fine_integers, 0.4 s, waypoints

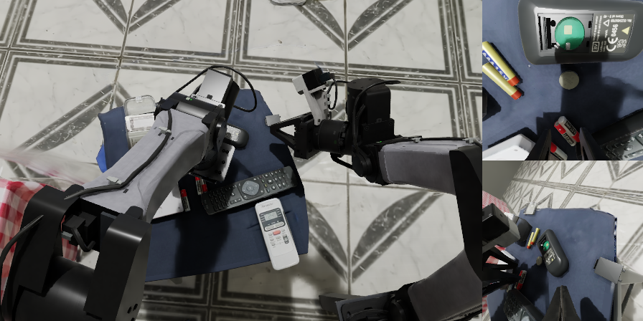R 362 -85 47, 46 74 -48, 42 -66 -62, 0. L 319 66 25, 7 5 -100, -47 -88 -8, 31. Camera 97 31 716, 31 -5 -95, -17 -98 0
36233,-8509,4695,-21650,-2435,-7975,0,31929,6585,2506,-29793,7493,-893,3120

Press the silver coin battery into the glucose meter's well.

36118,-7684,4991,-21222,-2698,-8006,0,31995,6287,2509,-29929,7665,-923,3100
